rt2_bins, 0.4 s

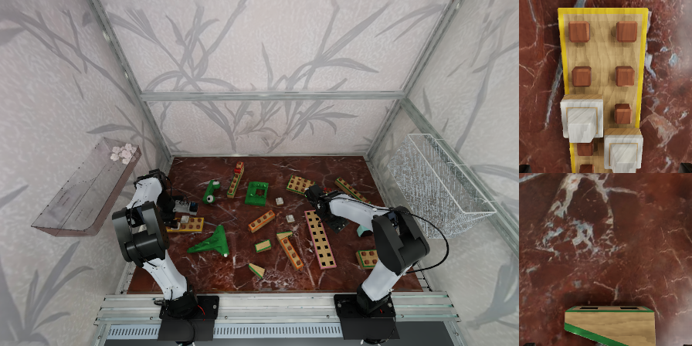R 317 -265 62, 28 -50 -82, -87 -50 1, 84. L 316 405 80, -1 -10 -99, -100 0 1, 83. Camera -116 56 886, 64 0 -77, -1 -100 -1

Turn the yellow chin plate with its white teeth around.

0 128 128 128 128 128 128 27 126 127 126 128 131 133 25
